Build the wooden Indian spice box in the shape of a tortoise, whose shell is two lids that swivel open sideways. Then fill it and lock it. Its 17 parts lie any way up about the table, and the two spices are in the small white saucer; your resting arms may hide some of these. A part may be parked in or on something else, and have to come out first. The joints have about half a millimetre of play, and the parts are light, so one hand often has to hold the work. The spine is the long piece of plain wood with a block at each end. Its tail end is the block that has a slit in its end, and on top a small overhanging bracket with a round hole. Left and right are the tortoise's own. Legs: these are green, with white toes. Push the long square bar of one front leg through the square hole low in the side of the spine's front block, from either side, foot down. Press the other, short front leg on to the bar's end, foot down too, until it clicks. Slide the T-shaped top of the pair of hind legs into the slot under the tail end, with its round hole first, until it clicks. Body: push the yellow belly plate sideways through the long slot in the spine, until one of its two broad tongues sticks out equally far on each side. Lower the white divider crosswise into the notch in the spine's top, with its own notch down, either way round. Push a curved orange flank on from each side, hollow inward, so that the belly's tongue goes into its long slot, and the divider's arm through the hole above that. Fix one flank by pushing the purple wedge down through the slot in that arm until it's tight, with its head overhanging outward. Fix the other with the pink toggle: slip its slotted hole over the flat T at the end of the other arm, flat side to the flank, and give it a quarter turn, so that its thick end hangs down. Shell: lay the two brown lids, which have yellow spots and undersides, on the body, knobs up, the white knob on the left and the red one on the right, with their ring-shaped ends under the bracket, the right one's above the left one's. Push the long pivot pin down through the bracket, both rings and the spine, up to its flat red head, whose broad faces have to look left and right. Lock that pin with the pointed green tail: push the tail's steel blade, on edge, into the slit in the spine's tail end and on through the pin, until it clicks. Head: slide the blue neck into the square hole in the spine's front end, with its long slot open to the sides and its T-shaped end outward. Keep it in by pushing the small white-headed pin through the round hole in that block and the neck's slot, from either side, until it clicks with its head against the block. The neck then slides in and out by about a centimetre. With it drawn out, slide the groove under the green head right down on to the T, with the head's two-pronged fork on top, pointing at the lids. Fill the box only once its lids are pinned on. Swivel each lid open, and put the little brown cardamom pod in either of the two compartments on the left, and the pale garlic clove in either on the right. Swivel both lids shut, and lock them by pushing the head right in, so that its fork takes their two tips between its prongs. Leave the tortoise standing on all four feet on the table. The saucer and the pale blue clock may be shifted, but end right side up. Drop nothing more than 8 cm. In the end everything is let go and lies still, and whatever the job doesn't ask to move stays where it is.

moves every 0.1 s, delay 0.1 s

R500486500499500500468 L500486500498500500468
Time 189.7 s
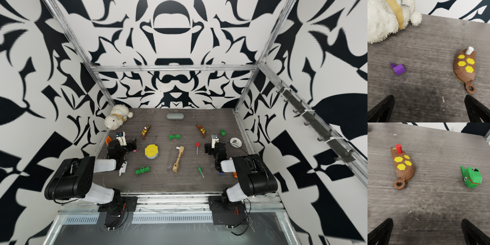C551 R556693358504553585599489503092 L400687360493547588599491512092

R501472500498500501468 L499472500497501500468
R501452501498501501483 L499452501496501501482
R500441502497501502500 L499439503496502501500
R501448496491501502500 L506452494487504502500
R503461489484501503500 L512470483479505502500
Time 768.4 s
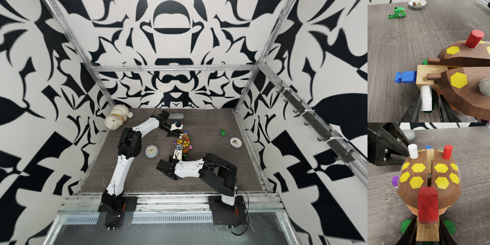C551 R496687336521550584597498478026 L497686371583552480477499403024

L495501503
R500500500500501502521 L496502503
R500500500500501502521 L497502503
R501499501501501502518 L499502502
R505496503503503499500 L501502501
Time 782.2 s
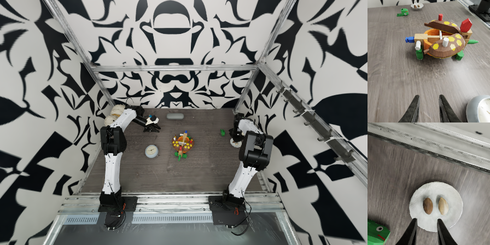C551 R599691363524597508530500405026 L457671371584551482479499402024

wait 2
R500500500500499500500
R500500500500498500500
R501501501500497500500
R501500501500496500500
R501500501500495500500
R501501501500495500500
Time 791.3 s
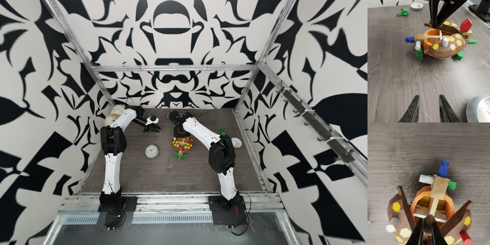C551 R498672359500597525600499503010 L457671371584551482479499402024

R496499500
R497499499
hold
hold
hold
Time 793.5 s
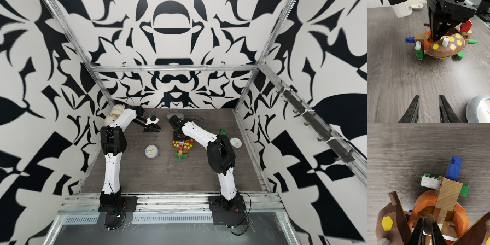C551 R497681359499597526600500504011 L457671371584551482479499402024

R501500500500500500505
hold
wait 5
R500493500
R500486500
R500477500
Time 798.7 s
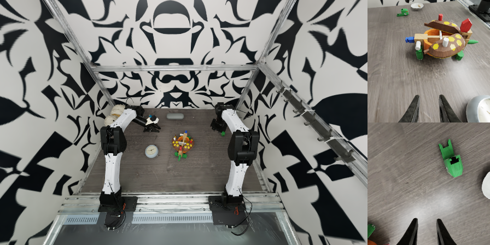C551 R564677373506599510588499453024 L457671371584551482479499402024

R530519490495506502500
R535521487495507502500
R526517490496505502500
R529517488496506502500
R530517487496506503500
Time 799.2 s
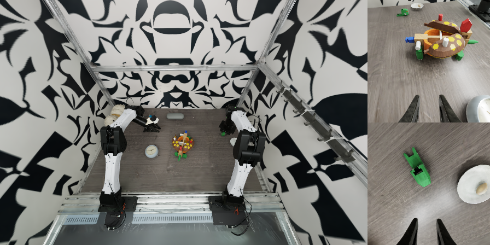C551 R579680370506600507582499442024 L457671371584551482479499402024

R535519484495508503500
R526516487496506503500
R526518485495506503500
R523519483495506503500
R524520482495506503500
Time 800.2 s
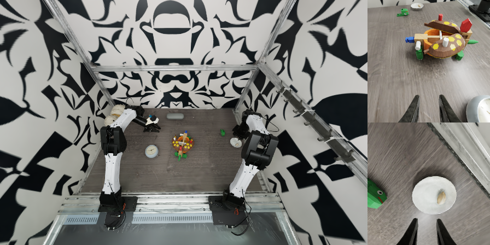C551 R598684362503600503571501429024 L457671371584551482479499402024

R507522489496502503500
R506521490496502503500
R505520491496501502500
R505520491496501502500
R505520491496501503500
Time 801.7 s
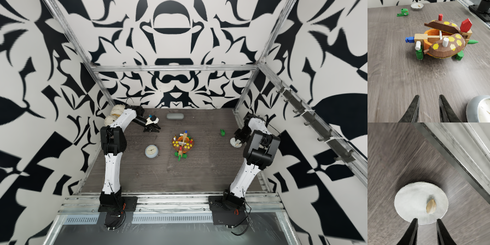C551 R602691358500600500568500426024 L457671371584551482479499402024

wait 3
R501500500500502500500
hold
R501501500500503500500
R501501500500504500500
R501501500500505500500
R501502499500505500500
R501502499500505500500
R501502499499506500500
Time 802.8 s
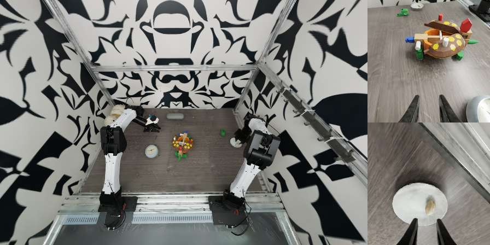C551 R603691358500600500566500425024 L457671371584551482479499402024

R500502499499506500500
R500503498499506500500
R501502499500506500500
R501502498500505500500
R501502498500505500500
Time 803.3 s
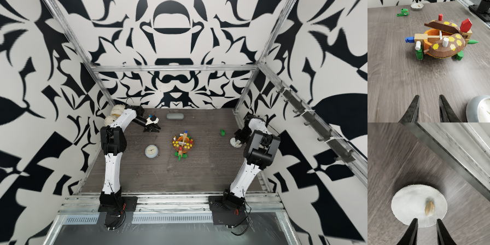C551 R603691358500600500562500422024 L457671371584551482479499402024

R501502498499505500500
R500501499500506500500
R500501499500506500500
R501501499500506500500
R500502498500505500500
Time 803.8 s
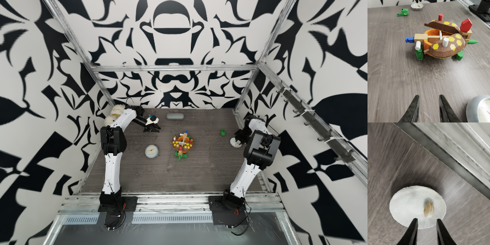C551 R603692357500600500559500419024 L457671371584551482479499402024

R500503498499505500500
R500505499499504500500
R500507499500503500500
R500509499
R500510499
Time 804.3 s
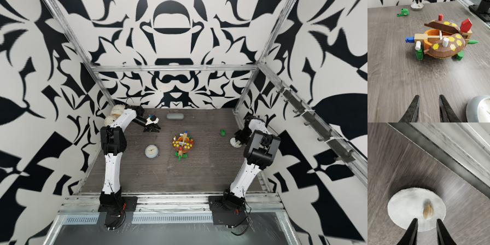C551 R603694357500600500558500418024 L457671371584551482479499402024

R500509500
R501510501
R500510500
R500511500
R500508500
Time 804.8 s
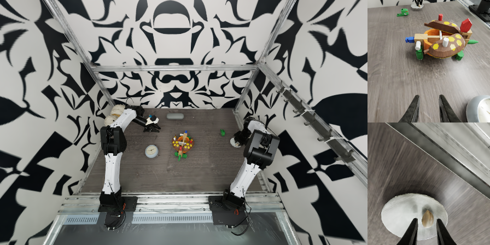C551 R603697357500600500557500418024 L457671371584551482479499402024

R500505500
R500503500
R500502499
R500502499
R500502499
R500502499
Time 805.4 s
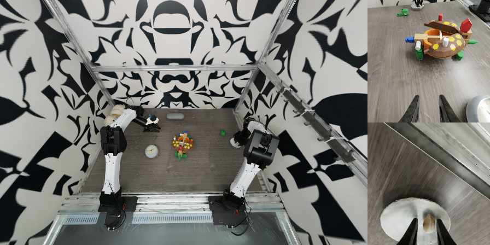C551 R603698357500600500557500418024 L457671371584551482479499402024

R500501498
R500501498499501500475
R499500498499501500475
R500500499499500500485
R500500499499500500485
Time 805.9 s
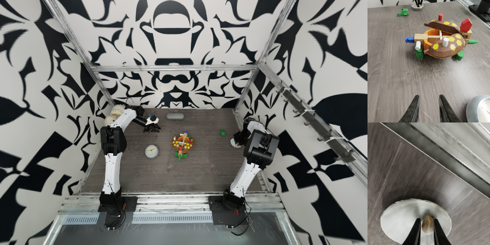C551 R603698357500600500556500417016 L457671371584551482479499402024

R500500500500500500485
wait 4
R499485501
R498470501
R485466508500498500490
R474466516501497499490
R464469518501497499490
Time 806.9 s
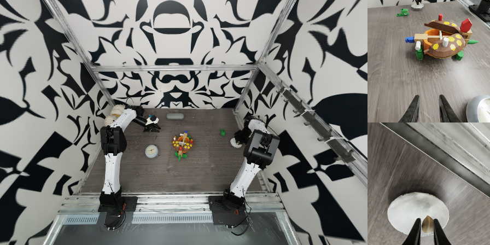C551 R602693359499600499555500417016 L457671371584551482479499402024

R457473518501496499490
R458475517
R460477515501499500490
R473481510
R472483509501499500490
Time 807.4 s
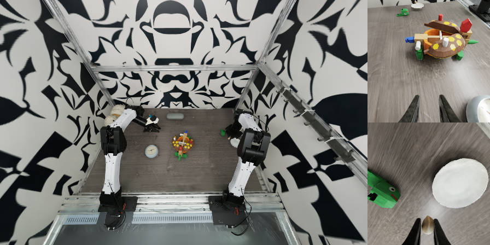C551 R586687366499600500560500420016 L457671371584551482479499402024

R467485508
R460483510500498500490
R468486509
R467487506
R466488503500499500490
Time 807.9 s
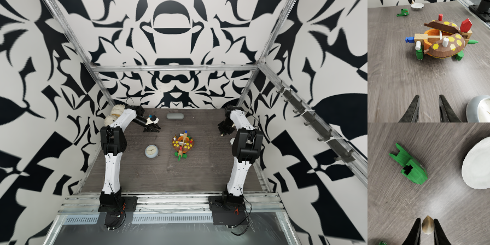C551 R572682369499600500563500423016 L457671371584551482479499402024

R460486504
R469487504
R467486503501498500490
R466486501
R460485500500499500490
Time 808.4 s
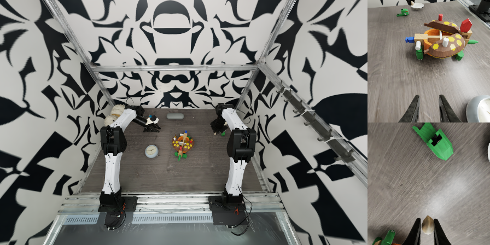C551 R560679371499600500565500424015 L457671371584551482479499402024

R468487500
R466487497500498500490
R466487495
R460485495500499500490
R469487496
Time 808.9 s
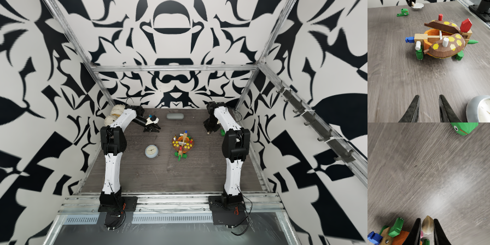C551 R545676370499600500567500426015 L457671371584551482479499402024

R467488493500498500490
R467488490
R461485490500499500490
R470487492
R468487489500498500490
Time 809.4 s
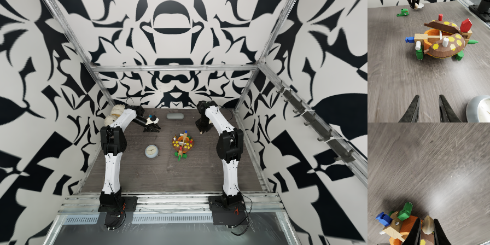C551 R532673368499600500569500428015 L457671371584551482479499402024

R469488486
R463485485500499500490
R471488488
R470489486500498500490
R474491484
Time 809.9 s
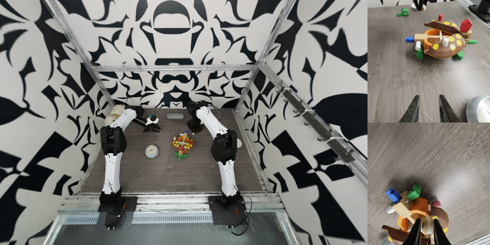C551 R518669363499600499572500431015 L457671371584551482479499402024

R473490485500499499490
R475490486
R480491489
R488498491
R493502494501500500490
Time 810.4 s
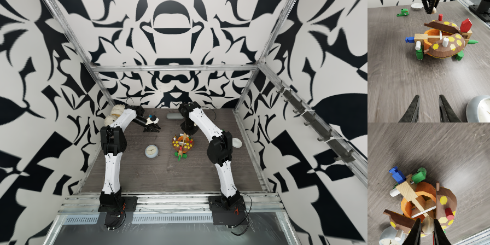C551 R509668358499600499573500432015 L457671371584551482479499402024

R495505495
R493504496
R491499497503499501490
R491497498504499501490
R492497497503499501490
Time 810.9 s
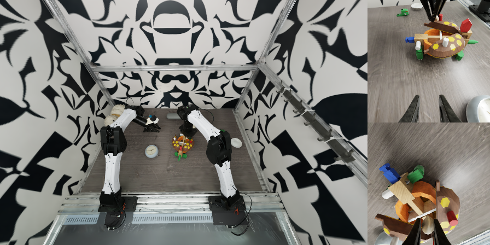C551 R508673357501600497573497432015 L457671371584551482479499402024

R494496498503499501490
R495493499504499501490
R497492499504499501490
R497490499503499501490
R497488499504499501490
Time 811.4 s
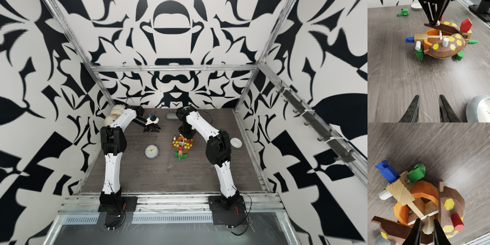C551 R507675356501600496573497432015 L457671371584551482479499402024

R498487500504499501490
R498487499504499501490
R498487499503499501490
R499488500503499501490
R501491500
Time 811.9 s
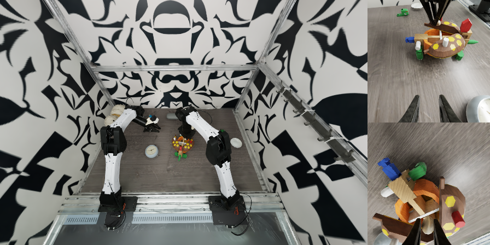C551 R506674356500600498574499432015 L457671371584551482479499402024

R501494501
R501497500
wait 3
R501505501
R502510502500501501490
R502515502
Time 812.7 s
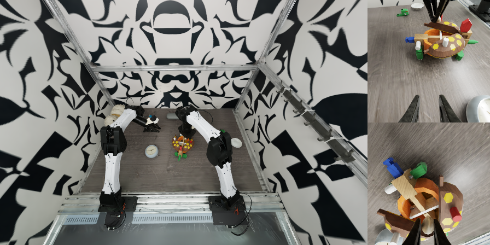C551 R506673356500600500574500432015 L457671371584551482479499402024

R501518502
R499517503
R498517504
R499517503
R499517503
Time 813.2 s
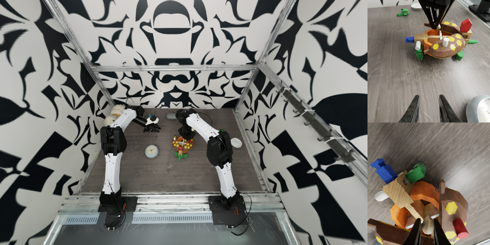C551 R506678356501600499574499432015 L457671371584551482479499402024

R499512503
R498506503
R499503503
R499502502
R500502501
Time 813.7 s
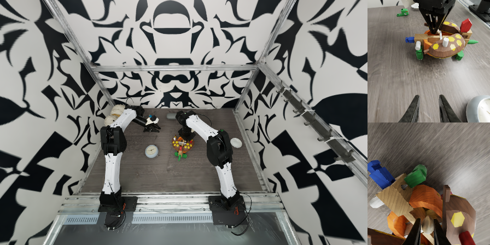C551 R506681356500600499574500432015 L457671371584551482479499402024

R500502500
R501502500499500501514
R501502500499500500508
R500501500499500501506
hold
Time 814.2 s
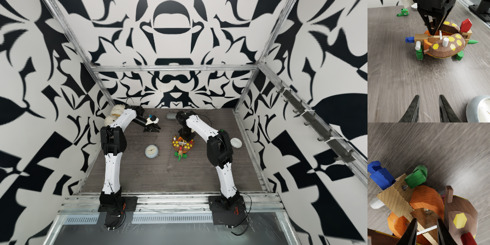C551 R506682356500600500573500432023 L457671371584551482479499402024

hold
hold
hold
hold
hold
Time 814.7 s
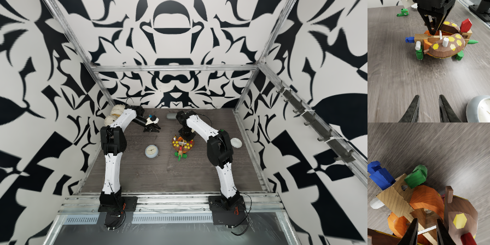C551 R506682356499600499573500432023 L457671371584551482479499402024

R500495500
R500488500
R500479500
R501473500
R502474498
R503478495498500498500
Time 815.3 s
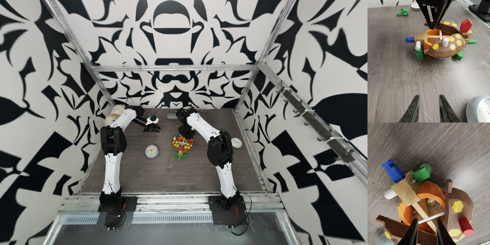C551 R505674358497600502573503432023 L457671371584551482479499402024

R504488494497500497500
R504497494496500497500
R503503495496500497500
R502505497497500498500
R501505499
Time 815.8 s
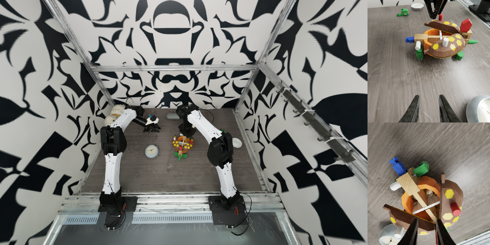C551 R506669356498600501573502432023 L457671371584551482479499402024

R500506500
R500505500
R500506500
R500506500
R500504500
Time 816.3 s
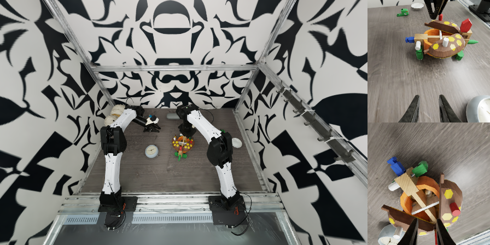C551 R506670356499600499573501432023 L457671371584551482479499402024

hold
hold
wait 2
R497493499501496500500 L495496498499497503500
R494486498502492500500 L490492496498494507500
R489486499504485500500 L482485494497490512500
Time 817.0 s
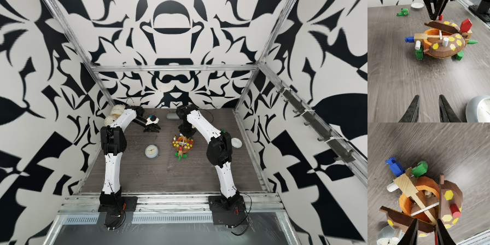C551 R506669357498600499574501433023 L457673370583552481481495402024

R487490499506480499500 L477475494499486515500
R485497497506475498500 L471471495500482517500
R484498498507473499500 L469474495499480518500
R485498500508473499515 L468481497499478517500
R486496502510473499515 L469486497498478517500
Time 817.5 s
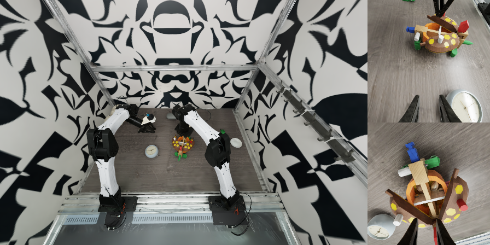C551 R501669355499600502590502456029 L449663365576565493500488401024

R485492502511473500509 L469489496499476516500
R484488502512472500500 L469488497500476515500
R483484502513472501500 L469487496501475514500
R483481502514472501500 L469486498502474513500
R483480501514473501500 L469488498503473512500
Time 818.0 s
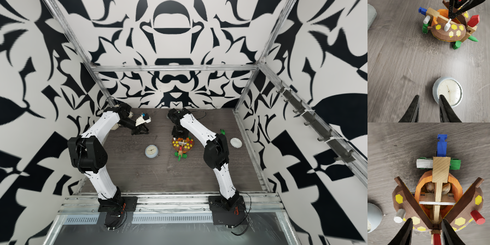C551 R495671354499600508599502488038 L439660359564576507529485405024

R483480501514473501500 L469489497503473512500
R482481501514473501500 L469490498504472511500
R482481501514473501500 L468490499505472510500
R483486503513476501500 L468491498505471509500
R484490505512479502500 L468490499506471508500
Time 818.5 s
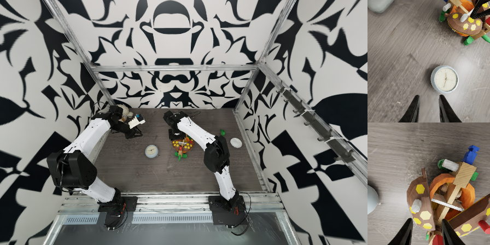C551 R489671352496599516598501520038 L430657353551583523557488419024

R489490506510486502500 L469490499507471507500
R493487506509491503500 L470490500508472506500
R494483505508495504500 L476492504508478505500
R495483503507497504500 L478492506508480504500
R496482503507498504500 L479493507508482504500
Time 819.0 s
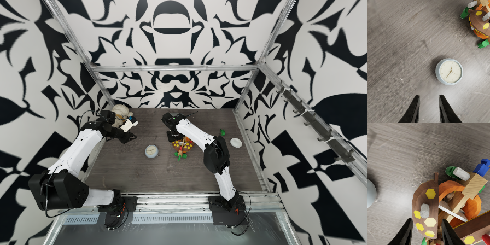C551 R487673353495598518595499531038 L423656348538585537578492437024

R496482502506499504500 L479493505508483504500
R497483502505499503500 L481491506508485504500
R497489502504500502500 L482490507509486504500
R498497502 L483491507509486503500
L483492506508486503500
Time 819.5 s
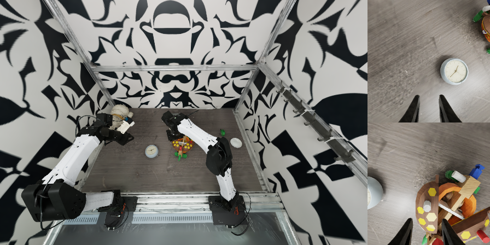C551 R486668354491597524595501533038 L419656346531585543586494449024

L483491506508487503500
L485491509508490503500
R501502499 L488492510508493503500
R501502499 L490492511507495503500
L491492510507496503500
